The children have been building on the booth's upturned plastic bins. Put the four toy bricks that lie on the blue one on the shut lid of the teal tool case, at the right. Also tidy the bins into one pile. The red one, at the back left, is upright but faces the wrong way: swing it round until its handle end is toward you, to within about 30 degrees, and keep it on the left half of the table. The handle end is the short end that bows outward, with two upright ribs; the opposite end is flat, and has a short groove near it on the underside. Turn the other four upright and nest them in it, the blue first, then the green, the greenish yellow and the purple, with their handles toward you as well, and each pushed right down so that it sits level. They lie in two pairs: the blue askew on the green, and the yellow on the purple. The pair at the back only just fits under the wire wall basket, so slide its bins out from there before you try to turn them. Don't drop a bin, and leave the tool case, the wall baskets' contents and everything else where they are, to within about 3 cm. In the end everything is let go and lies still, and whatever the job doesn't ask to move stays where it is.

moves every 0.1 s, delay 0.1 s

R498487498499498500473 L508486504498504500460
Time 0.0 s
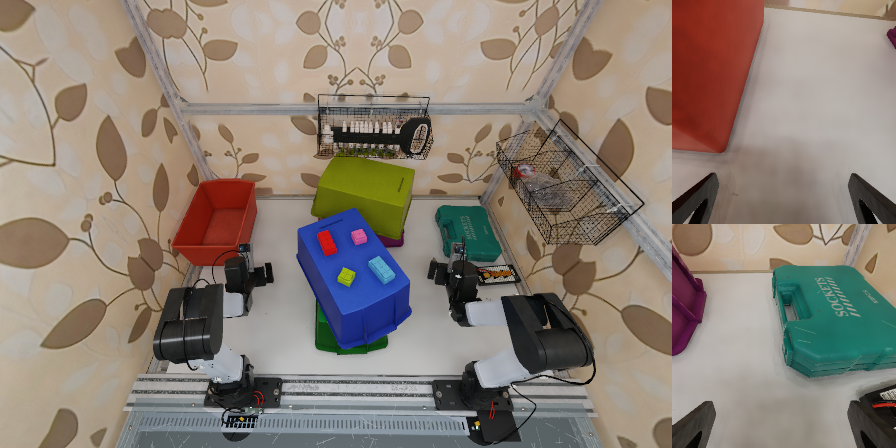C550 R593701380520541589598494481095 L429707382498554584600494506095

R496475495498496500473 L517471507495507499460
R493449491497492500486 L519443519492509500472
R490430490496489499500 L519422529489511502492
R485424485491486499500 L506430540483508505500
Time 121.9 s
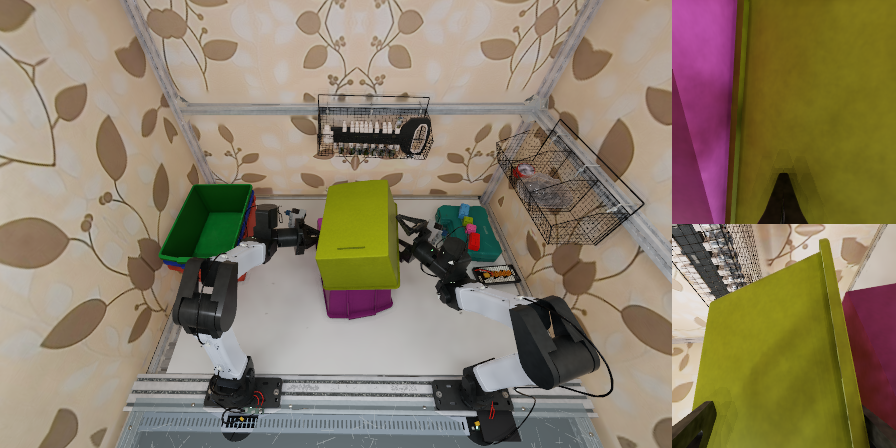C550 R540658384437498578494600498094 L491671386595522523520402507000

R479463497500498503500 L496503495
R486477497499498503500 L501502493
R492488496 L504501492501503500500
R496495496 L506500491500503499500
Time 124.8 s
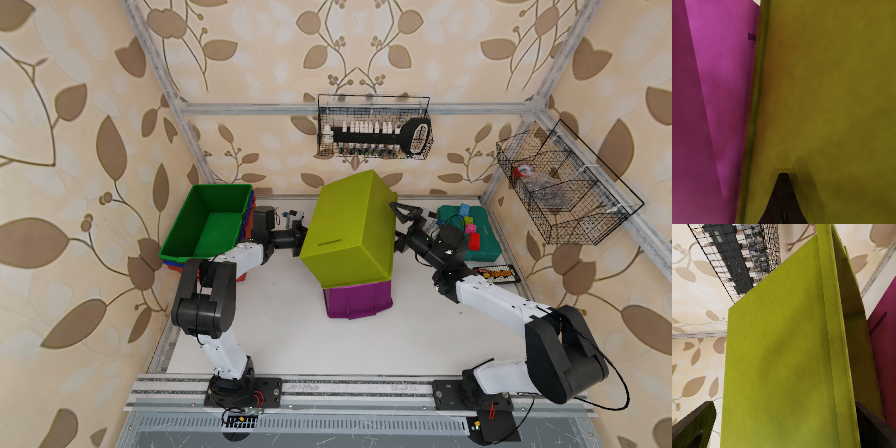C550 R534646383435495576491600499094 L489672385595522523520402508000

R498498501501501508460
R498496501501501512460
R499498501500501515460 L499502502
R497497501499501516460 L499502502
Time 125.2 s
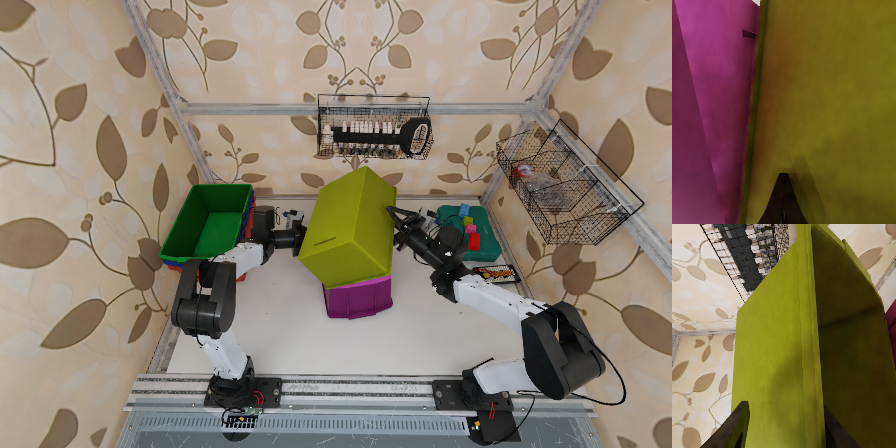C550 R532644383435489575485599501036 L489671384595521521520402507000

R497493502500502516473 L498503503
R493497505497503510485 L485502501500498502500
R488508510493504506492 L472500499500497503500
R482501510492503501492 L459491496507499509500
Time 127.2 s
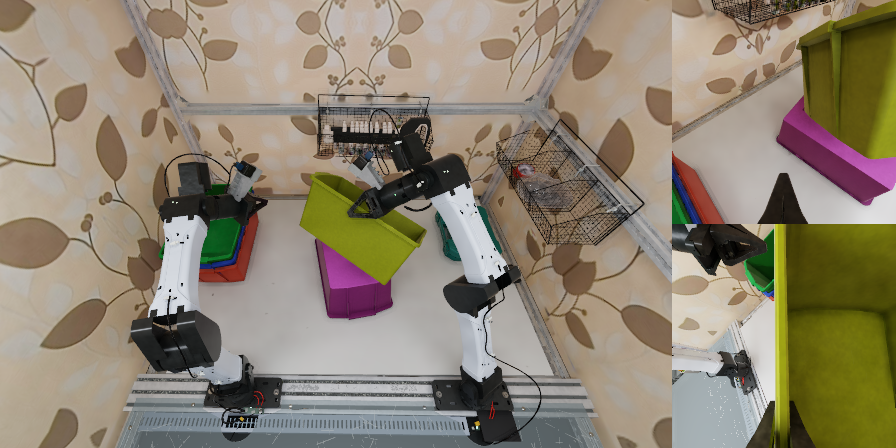C550 R507629366421562503541548578008 L452634385562550561571497430000

R521542472540452488493 L489510501497497504500
R525538481540454495493 L489510501497497503500
R522537493539457500493 L489509501496496503500
R516530504533465504493 L492509501496497502500
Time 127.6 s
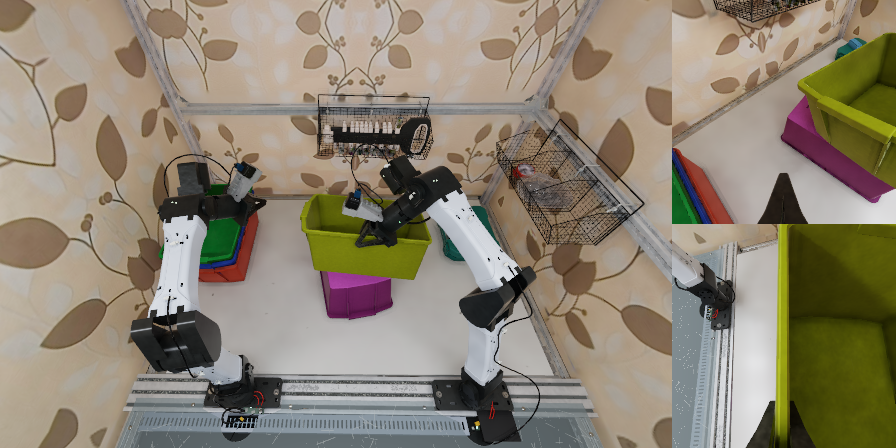C550 R512643355433574489503517598008 L450634386560551561572499430000

R512523508527472506493 L495507501497498501500
R507510505518482506493 L498505501
R504500499510489505493 L498504502
R502492495505494505493 L500504502
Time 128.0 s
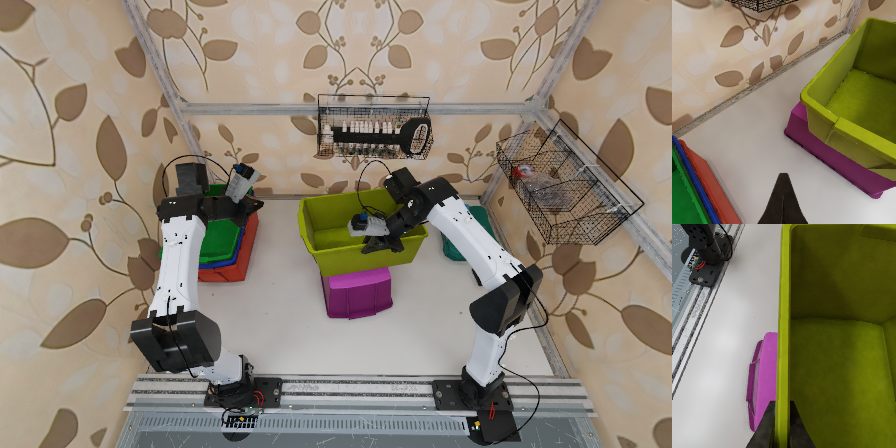C550 R516653358435575490478494597008 L449635385558554562573500432000

R502490494503496504493 L500503502
R502490494502497504493 L500503502
R502490494502497504493 L500503502
R502490493501497504493 L500503502
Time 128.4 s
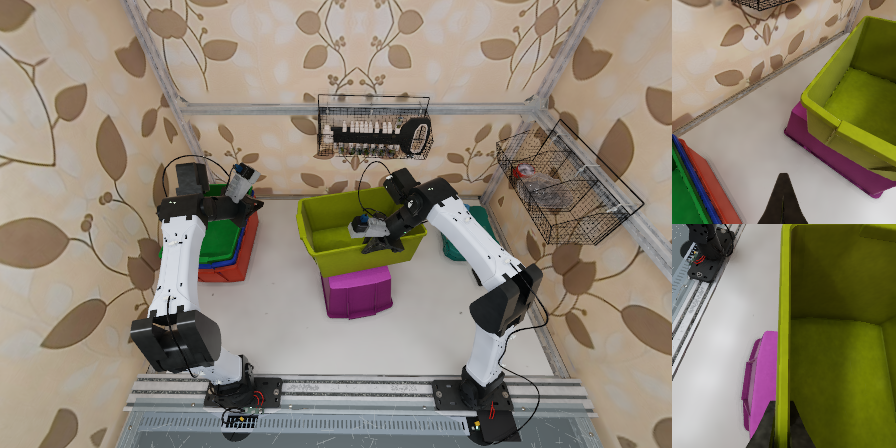C550 R516653358435575490475492597008 L449636385557554562573499432000

R502490494501498504493
R501490495501499503493
R500493496
R499497498
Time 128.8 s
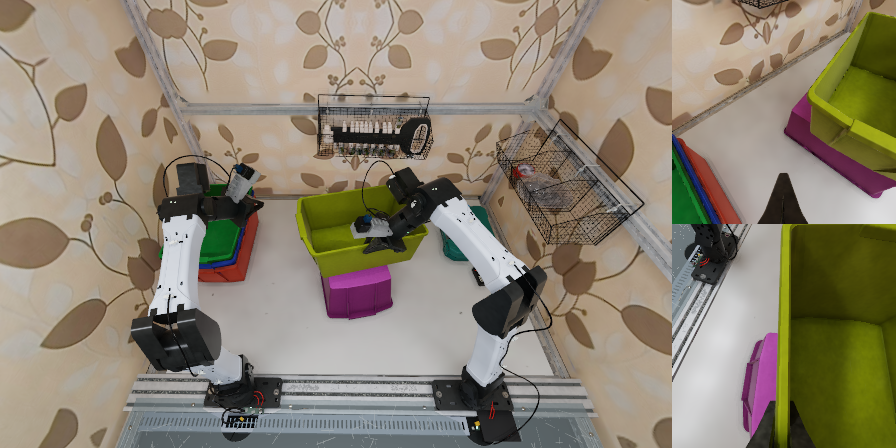C550 R517651357433574490474490596008 L449636386558554561573499432000

hold
R499502501
R499502501
R500502501
R500502501
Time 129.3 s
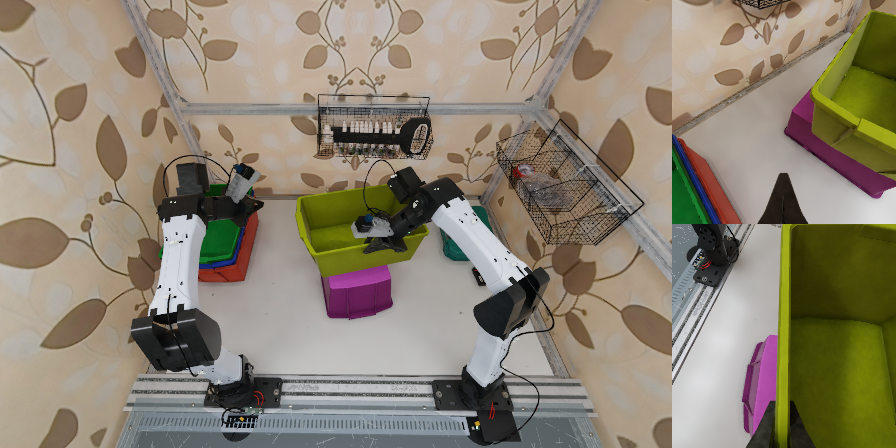C550 R517650356433573490474489596008 L449636386557554562573499432000

R500502501
R500502501
R500502501
R500502501
R500502501
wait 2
R496508500501500497493
R492514499502500494493
R492518501502500494493
R493518502503500495493
R497513506503501496493
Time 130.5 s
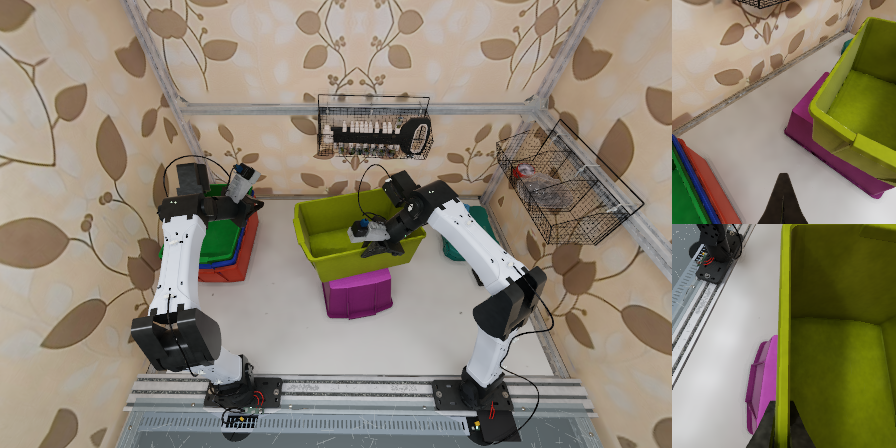C550 R515653354435575488472491596008 L449636386558554561573499432000

R500508508503502497493
R501505504502502497493
R501505504501502497493
R501505504501502497493
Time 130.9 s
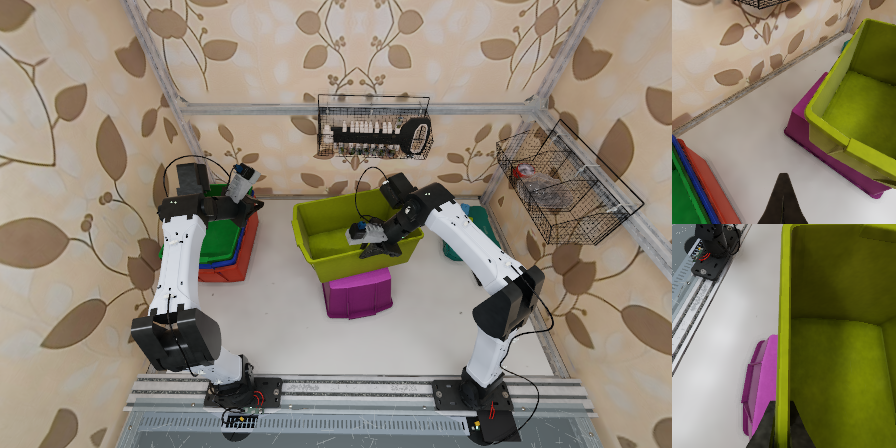C550 R514655355435576489471490595008 L449636386558554561573499432000

R501505503501502497493
R501504503501502498493
R501503502
R501502501
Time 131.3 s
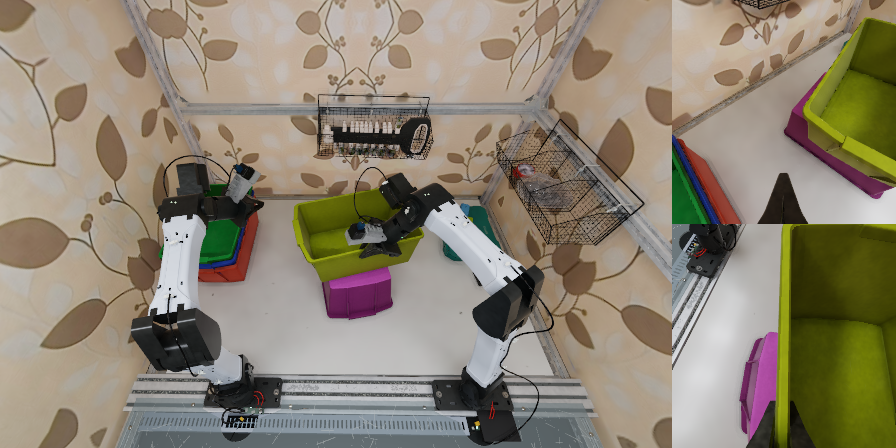C550 R514656356436577490472489596008 L449636386558554561573499432000

hold
hold
R502500499
R501500498
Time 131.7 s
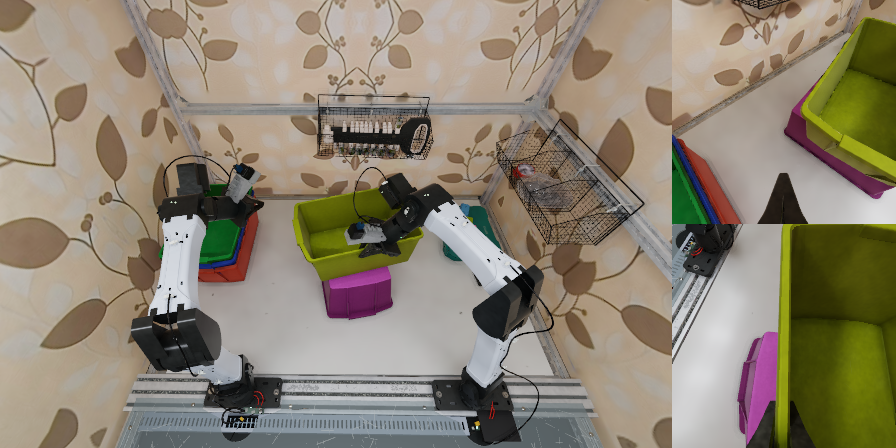C550 R514656357436577491473488596008 L449636386558554561573499432000

R502500498
R502500498
R501500498
R501500498
R501500498
R501500498500500499540 L514497494499503502540
R501500498500500499540 L527495490499506504540
R504487499498499504527 L549492480498511507532
R507478500495499508500 L566487473498514510509
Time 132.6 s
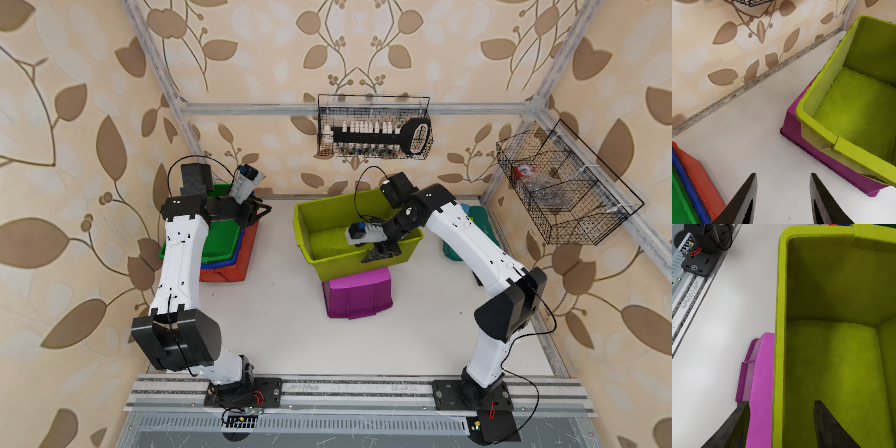C550 R514654356436576493473486595046 L453637384560555558570498429041

R513459500492499516500 L573486468499515512500
R518445500489499522500 L573489466499514513500
R537462502487511517500 L569499466498513514500
R553484503485522511500 L567506468497512514500
